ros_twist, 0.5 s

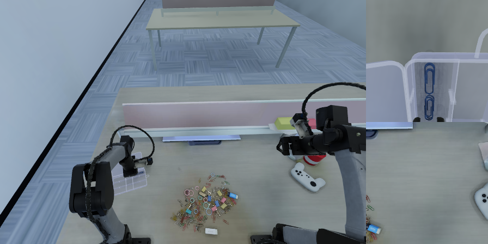R 272 -352 308, 48 0 -88, 0 -100 0, 93. L 319 333 27, 4 0 -100, -96 -28 -4, 15. Camera -70 63 839, 68 0 -73, -2 -100 -2

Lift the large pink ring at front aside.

right_twist: {linear: {x: 0.000, y: 0.000, z: 0.000}, angular: {x: 0.00, y: 0.00, z: 0.00}}
right_gripper: {position: 0.093}
left_twist: {linear: {x: 0.011, y: -0.001, z: 0.051}, angular: {x: 0.01, y: -0.17, z: 0.02}}
left_gripper: {position: 0.012}
